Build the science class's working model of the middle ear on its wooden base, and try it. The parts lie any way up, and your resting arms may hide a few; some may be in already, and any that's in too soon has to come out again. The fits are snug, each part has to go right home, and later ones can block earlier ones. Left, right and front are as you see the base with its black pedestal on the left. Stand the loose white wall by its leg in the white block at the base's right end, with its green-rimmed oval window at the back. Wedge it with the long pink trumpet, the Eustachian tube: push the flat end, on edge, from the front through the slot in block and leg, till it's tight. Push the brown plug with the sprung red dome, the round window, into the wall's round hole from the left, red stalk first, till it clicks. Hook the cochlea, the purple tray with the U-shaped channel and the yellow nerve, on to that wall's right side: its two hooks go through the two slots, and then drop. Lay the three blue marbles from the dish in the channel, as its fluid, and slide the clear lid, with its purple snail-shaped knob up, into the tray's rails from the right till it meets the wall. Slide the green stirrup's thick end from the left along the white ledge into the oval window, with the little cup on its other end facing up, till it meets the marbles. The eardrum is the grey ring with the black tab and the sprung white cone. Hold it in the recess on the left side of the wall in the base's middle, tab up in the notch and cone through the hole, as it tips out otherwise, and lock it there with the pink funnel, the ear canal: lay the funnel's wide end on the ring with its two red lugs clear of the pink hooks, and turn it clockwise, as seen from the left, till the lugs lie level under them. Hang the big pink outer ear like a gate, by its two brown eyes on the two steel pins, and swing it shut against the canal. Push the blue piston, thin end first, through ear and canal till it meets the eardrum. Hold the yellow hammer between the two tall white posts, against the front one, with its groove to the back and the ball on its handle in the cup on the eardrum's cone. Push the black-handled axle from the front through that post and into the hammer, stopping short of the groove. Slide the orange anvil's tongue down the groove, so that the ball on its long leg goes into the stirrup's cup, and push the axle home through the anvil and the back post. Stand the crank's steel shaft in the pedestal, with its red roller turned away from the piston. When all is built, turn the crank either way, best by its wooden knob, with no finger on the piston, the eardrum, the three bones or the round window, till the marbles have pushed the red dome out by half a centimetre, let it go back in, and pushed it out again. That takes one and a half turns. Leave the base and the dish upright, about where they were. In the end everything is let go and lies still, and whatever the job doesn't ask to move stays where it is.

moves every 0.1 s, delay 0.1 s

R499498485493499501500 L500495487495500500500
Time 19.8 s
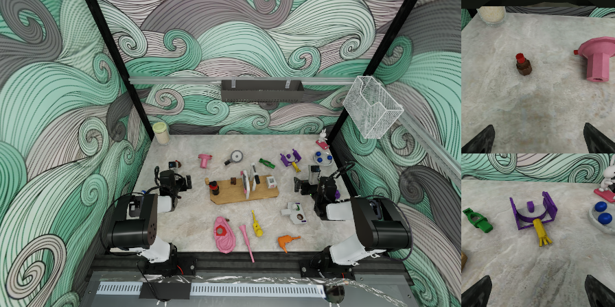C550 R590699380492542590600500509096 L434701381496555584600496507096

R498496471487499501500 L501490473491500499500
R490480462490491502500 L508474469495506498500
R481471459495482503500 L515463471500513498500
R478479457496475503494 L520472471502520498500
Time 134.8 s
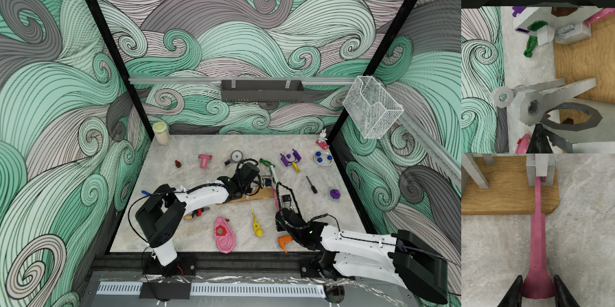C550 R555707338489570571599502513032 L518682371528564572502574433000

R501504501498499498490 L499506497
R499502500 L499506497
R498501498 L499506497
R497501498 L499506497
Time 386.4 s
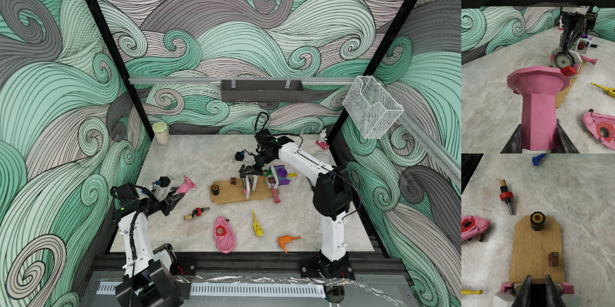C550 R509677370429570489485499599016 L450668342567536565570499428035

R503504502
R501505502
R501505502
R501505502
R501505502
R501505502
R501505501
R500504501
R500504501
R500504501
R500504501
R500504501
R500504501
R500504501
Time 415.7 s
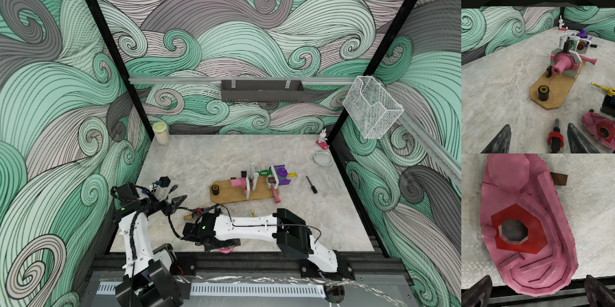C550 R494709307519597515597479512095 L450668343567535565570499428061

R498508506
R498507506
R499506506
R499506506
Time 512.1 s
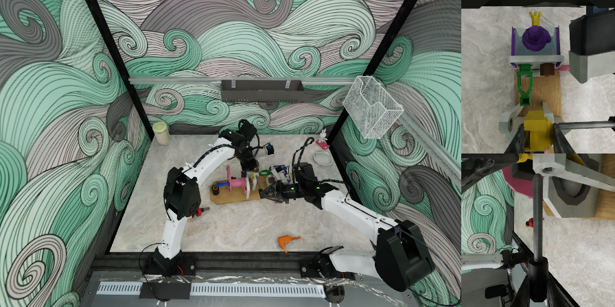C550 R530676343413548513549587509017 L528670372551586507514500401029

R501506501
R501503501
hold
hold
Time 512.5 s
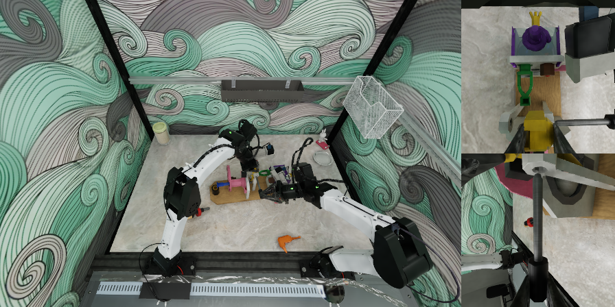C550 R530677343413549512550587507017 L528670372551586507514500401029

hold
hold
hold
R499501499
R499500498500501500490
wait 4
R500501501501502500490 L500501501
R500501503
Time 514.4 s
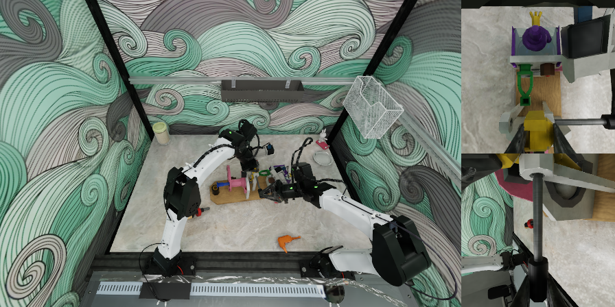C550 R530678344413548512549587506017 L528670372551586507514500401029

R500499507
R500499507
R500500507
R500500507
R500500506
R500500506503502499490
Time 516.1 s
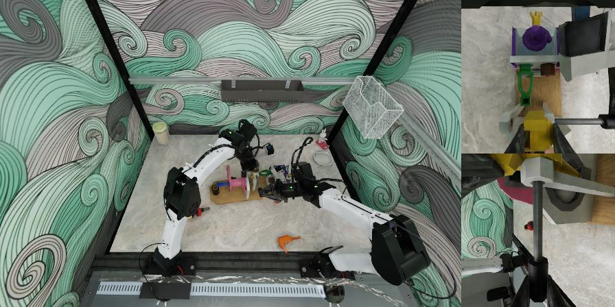C550 R530678346414548514550587507017 L528670372551586507514500401029

R502500483
R504500480
R504500481
R503500484
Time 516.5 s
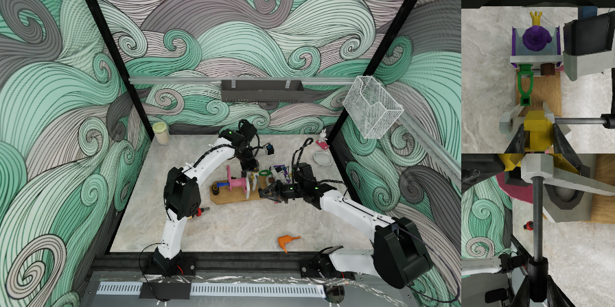C550 R530677344414549515550586507017 L528670372551586507514500401029

R502501486
R502503489
R502502492
R501502496
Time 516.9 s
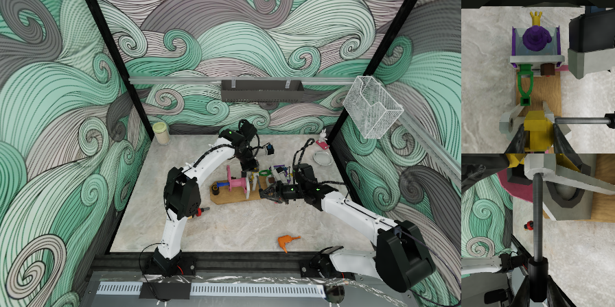C550 R530677344414548516550586508017 L528670372551586507514500401029

R501502499
R500502497498498501490
R500501497
R500499496
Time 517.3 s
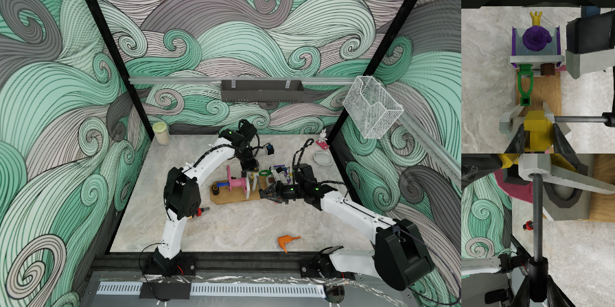C550 R530678344414549515550586507017 L528670372551586507514500401029

R499499496
R500499496
R500498496
R500499496
R499499496
R499499496
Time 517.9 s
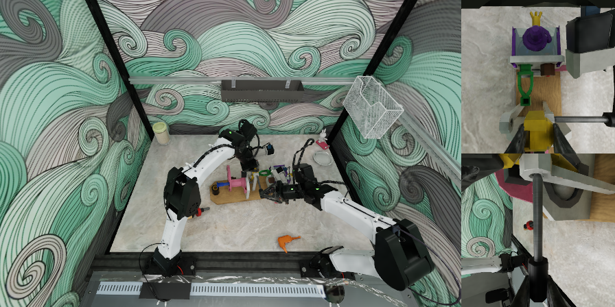C550 R530678344414548515550587507017 L528670372551586507514500401029

R499500497
R500500497
R500501498
hold
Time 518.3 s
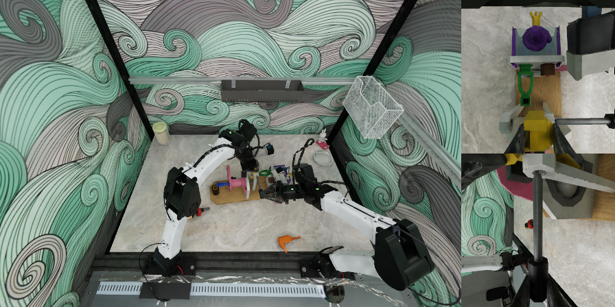C550 R530677344413548514549587508017 L528670372551586507514500401029

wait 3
R500501499
R500501498499500499490
R500501498
hold
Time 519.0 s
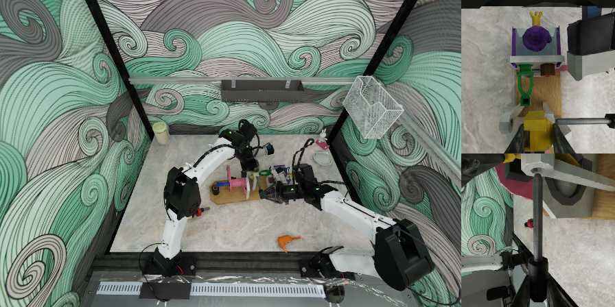C550 R530678343413548513549587507017 L528670372551586507514500401029

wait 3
R500499503
R500498505
R499498507
R498498509
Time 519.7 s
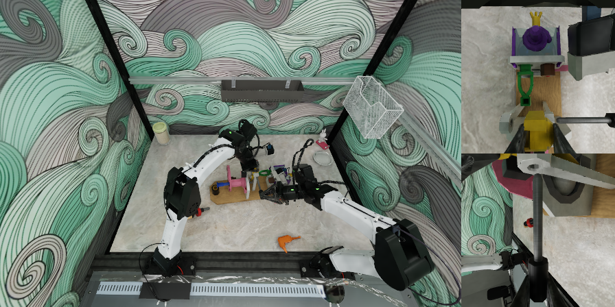C550 R530678343413548513549587506017 L528670372551586507514500401029

R498499510
R498501510
R499501508
R500500507
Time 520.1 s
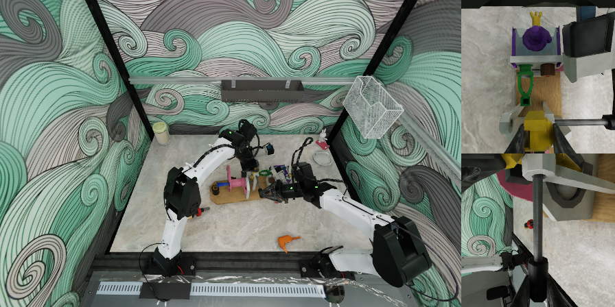C550 R530678345414549513550587507017 L528670372551586507514500401029

R500500505
R500500505
R500500505
R500500504
R499500503
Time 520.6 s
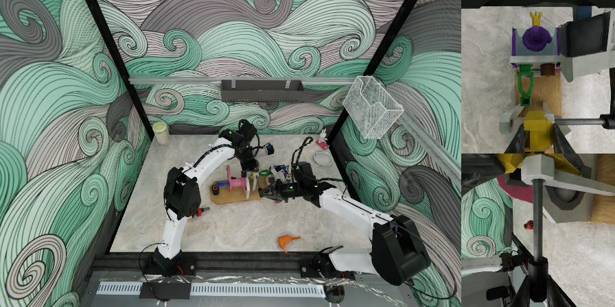C550 R530678345414549513550586507017 L528670372551586507514500401029

R499499502
hold
hold
hold
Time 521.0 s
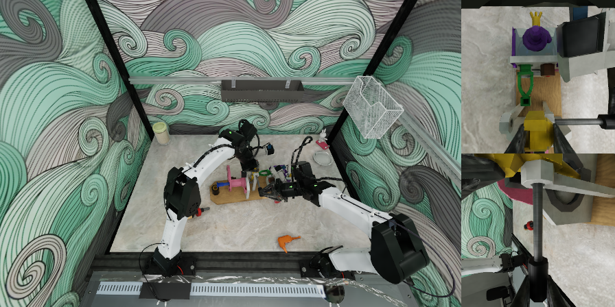C550 R530678346414549513550586507017 L528670372551586507514500401029

hold
R499500503
R499500507
R499500506
R499499506
R499500506
R499500509
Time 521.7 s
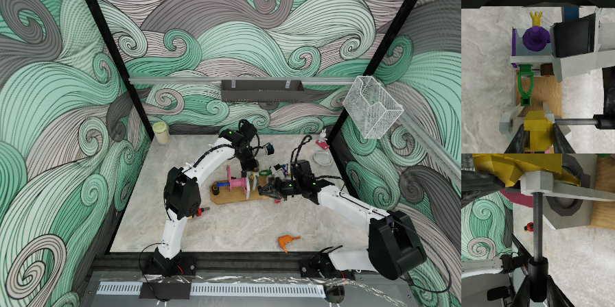C550 R529678348413548513549587506017 L528670372551586508514500401029

R498500511
R498501510
R498501510504501498490
R498502511505502498490
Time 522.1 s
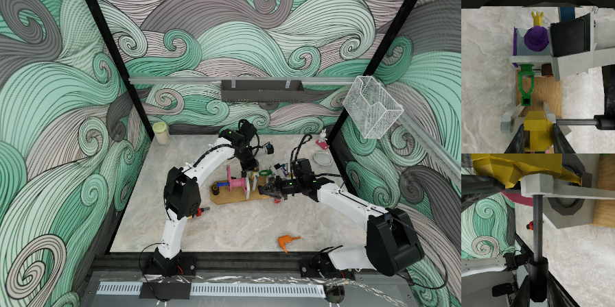C550 R530677348413547510548588504017 L528670372551585508515500401029

R499502511505502498490
R499502511505502498490
R499502511505502498490
R499502511505502498490
R499502511505502498490
R498502511505502498490
R498502511505502498490
R498502511505502498490
R499502511505502498490
R499502511505502498490
R498502508504502498490
R497502504504501498490
R498502502504501498490
R499503499503501498490
R499503497503501498490
R499503494503501498490
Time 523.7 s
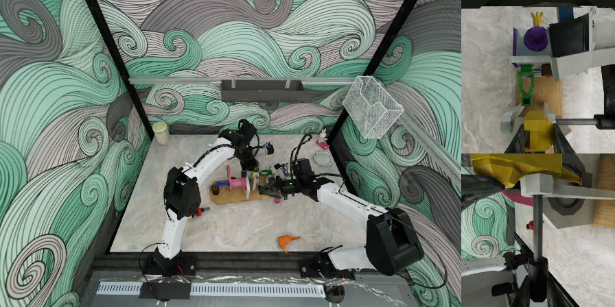C550 R530677348413548510548588504017 L528670372551585508515500401029

R500503492502500498490
R500503489
R500503490
R500503490
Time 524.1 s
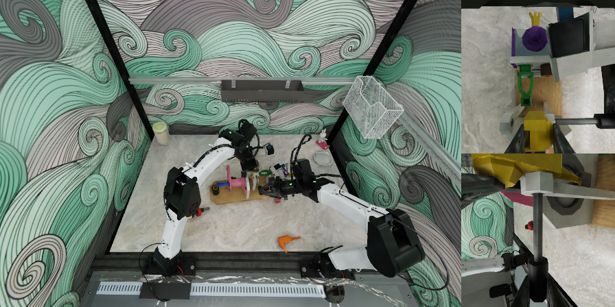C550 R530677347413549511549587505017 L528670372551585507513501401029

R500503491
R500503492
R500503492
R500503492
R500502493
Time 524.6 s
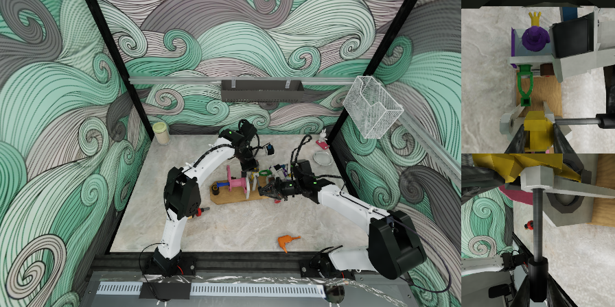C550 R530678346413549511550587506017 L528670372551585507513501401029

R500502496
R499502498
R499501498
R499501498
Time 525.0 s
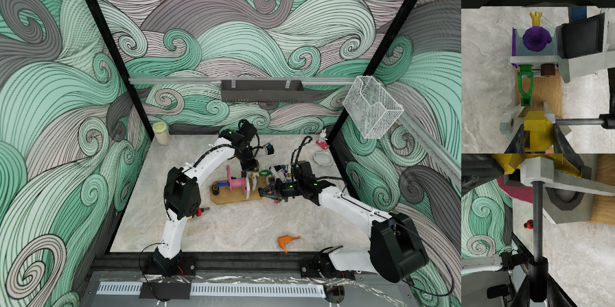C550 R530678346414549512550586507017 L528670372551585508514500401029

R499501498
R499501498
R499501498
R500501498
R500501498
R500501498
R500501498
hold
R500501494
R501501490
R502500487
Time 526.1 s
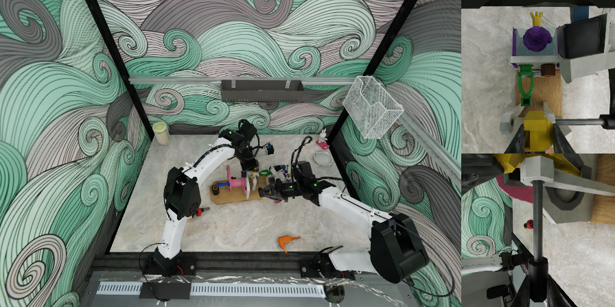C550 R530678344414549511550586507017 L528670372551585508514500401029

R503499488500501500490
R505497495
R504496500502503500490
R503496505502503500490
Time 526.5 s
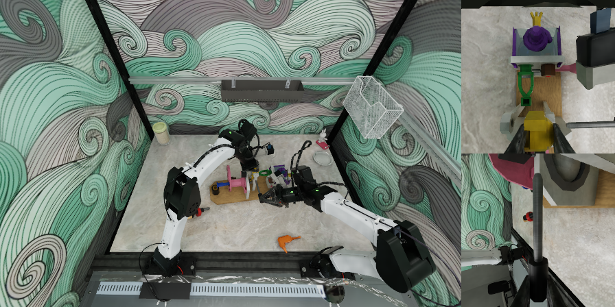C550 R530679339413549509550587507017 L528670372551585508514500401029

R503497509502503500490
R503497513502503500490
R503497516502503500490
R503497519502503500490
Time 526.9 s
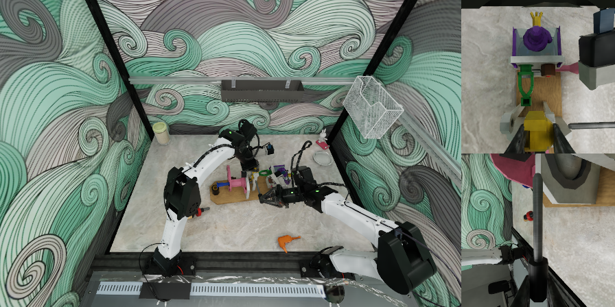C550 R529679339413549509549587506017 L528670372551586508514500401029

R502496517503503500490
R502492517504503500490
R502490516505502501490
R502490516505502501490
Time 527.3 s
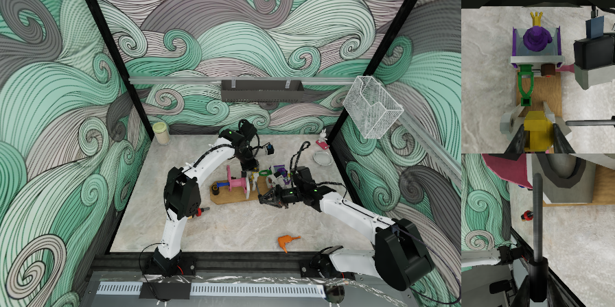C550 R529680339414550508550586505017 L528670372551586508514500401029

R502490515505502501490
R502491515505502501490
R501492512504502500490
R501496508
R500498505
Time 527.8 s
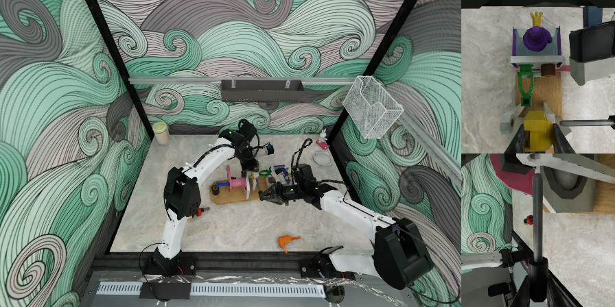C550 R530678342413549511549587507017 L528670372551586508514500401029

R501500503
R501501502
hold
hold
hold
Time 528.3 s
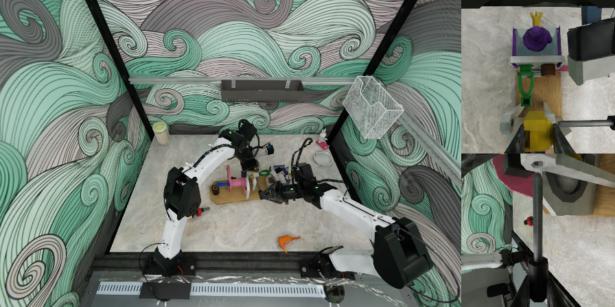C550 R530678343414549511550586507017 L528670372551585508514500401029

hold
hold
hold
R499499502
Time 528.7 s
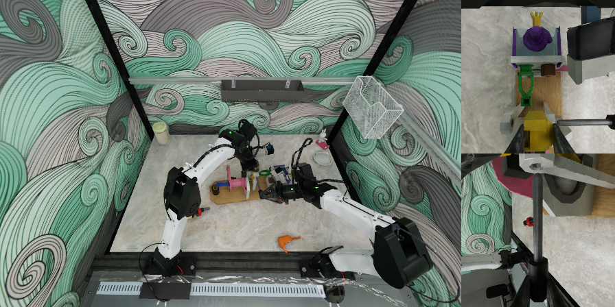C550 R530678343414549512550586507017 L528670372551585508514500401029

R499499504500500501490
R499499506
R499499506
R498499506
R498498506
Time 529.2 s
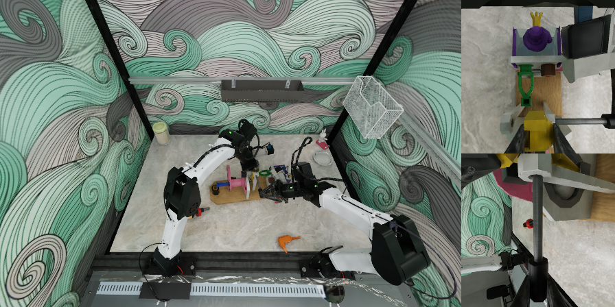C550 R530678345414549512550586507017 L528670372551585508514500401029

R499499503
hold
hold
hold
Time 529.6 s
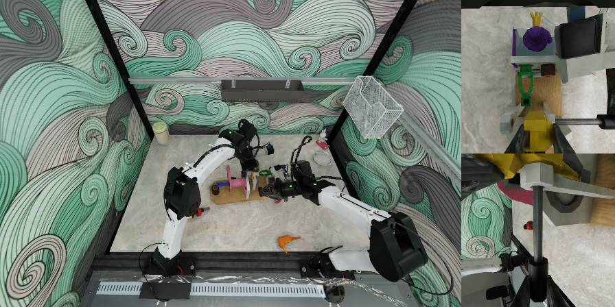C550 R530678347414549512550586507017 L528670372551585508514500401029

R499500502
R499499505
R498499507
R498499508
R498499508
R498499511
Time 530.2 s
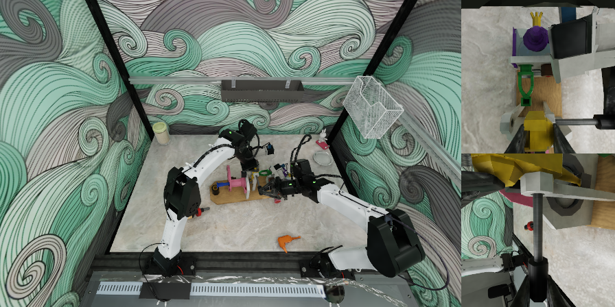C550 R529677348413548511549587506017 L528670372551585508514500401029

R497500511
R497501510503501499490
R497502510504501499490
R498502511505501499490
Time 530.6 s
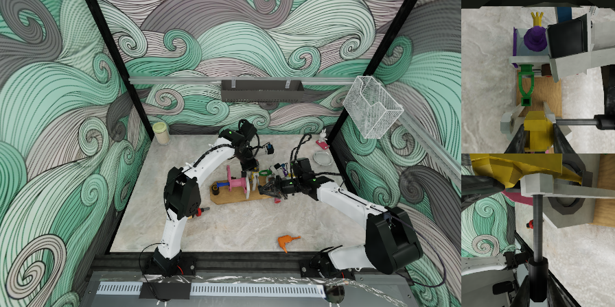C550 R530677348412548509548588504017 L528670372551585508515500401029

R498502511505502499490
R498502511505502498490
R497502511505502498490
R497502511504502498490
R498501511504502499490
R498501511504502499490
R498501511505502499490
R497502511505502498490
R497502511505502498490
R497502508504501498490
R497502504504501499490
R497502501504501499490
R498502499503501499490
R498503497503501498490
R498503494503501498490
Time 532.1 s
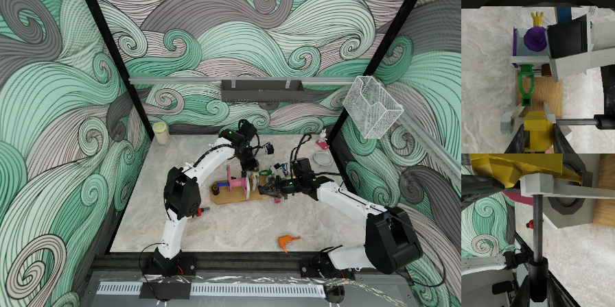C550 R530677348413548509548588504017 L528670372551585508515500401029

R499503491
R499503489
R499502490
R499502491
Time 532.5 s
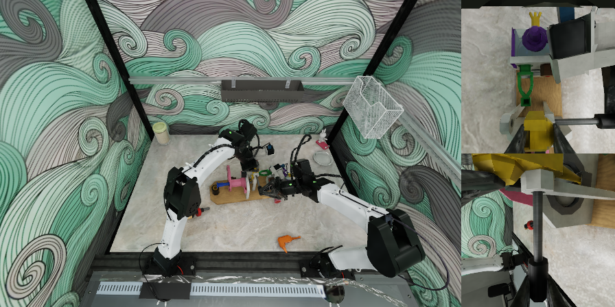C550 R530678347413549511550587506017 L528670372551585507513501401029

R499501492
R499501492
R500501492
R499501492
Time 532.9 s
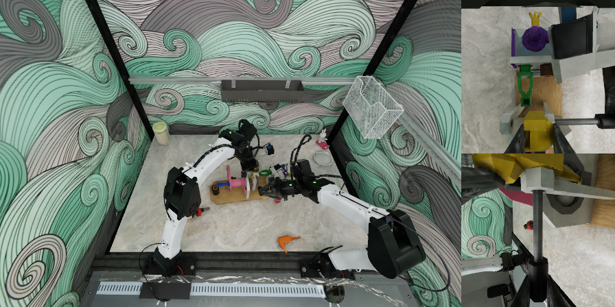C550 R530678347414549511550586507017 L528670372551585507513501401029

R499501493
R499501496
R499501497
R499501497
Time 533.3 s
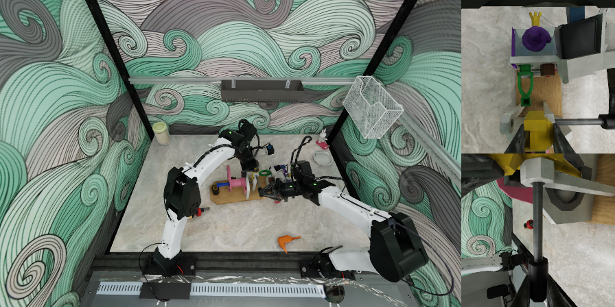C550 R530678346414549512550586507017 L528670372551585507513501401029

R499501497
R500501498
R500501498
R500501498
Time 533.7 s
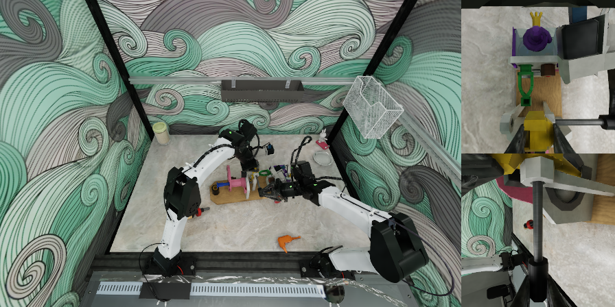C550 R530678346414549512550586507017 L528670372551586508514500401029

R500500498
R500500498
R500501498
R500501498
hold
R501500494
R502500490
R502500486
R503500488
R504499495
R504499500
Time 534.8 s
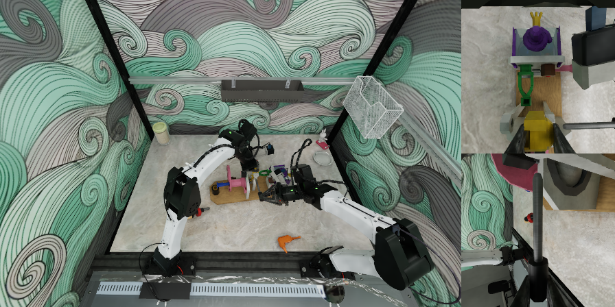C550 R529678341413548509549587507017 L528670372551586508514500401029

R503500502
R503500506501503499490
R502500510501503499490
R502500513501503500490
R502500515501503500490
R501500515501503499490
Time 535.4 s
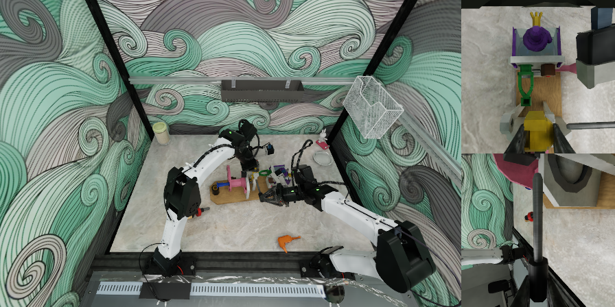C550 R530678340413548508549587507017 L528670372551586508514500401029

R501499514502503499490
R501496514503503500490
R501495514503503500490
R501495514503503500490
R501495514503503500490
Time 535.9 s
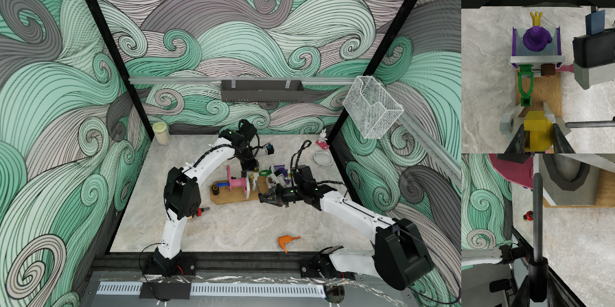C550 R530679340413549507549587506017 L528670372551586508514500401029

R501496513503503500490
R501497510503503500490
R501498506
R501500504
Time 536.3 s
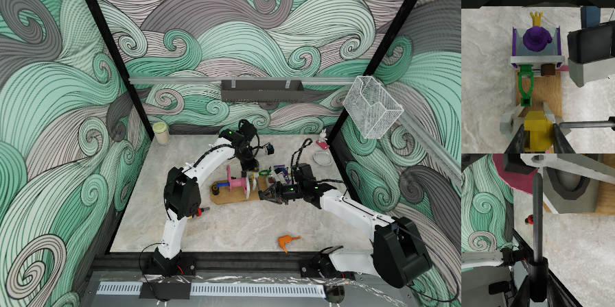C550 R530678342413548510549587507017 L528670372551586508514500401029

R501500503
hold
hold
hold
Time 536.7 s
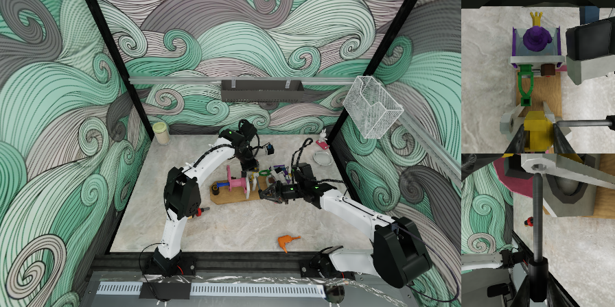C550 R530678343413548511549587507017 L528670372551586508514500401029

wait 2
R500500501
R500500503
R500501505
R499501506
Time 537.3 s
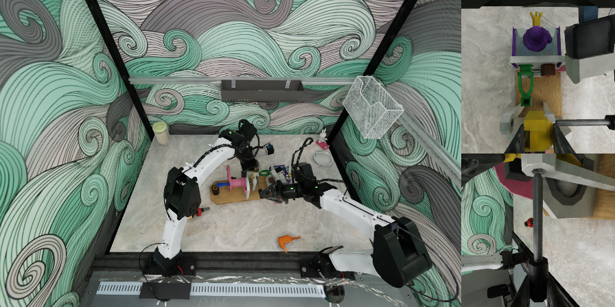C550 R530677344413548512549587507017 L528670372551586508514500401029

R499501505
R498501505
R499501503
hold
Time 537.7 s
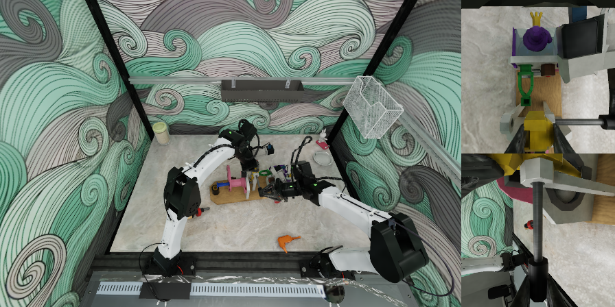C550 R529678346413548512549587506017 L528670372551585508514500401029

hold
hold
R499501502
R499501505
R499500507
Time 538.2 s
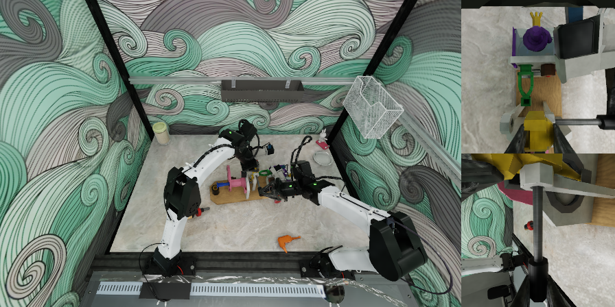C550 R529678347413549512549587506017 L528670372551585508514500401029

R499500507
R499500508
R498500511502499499490
R498501511503500498490
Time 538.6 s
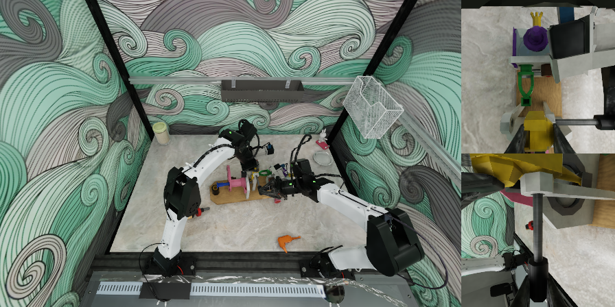C550 R529677348413548509548588505017 L528670372551585508515500401029

R498502510504500498490
R498502510505501498490
R498502510505501498490
R498502510505501499490
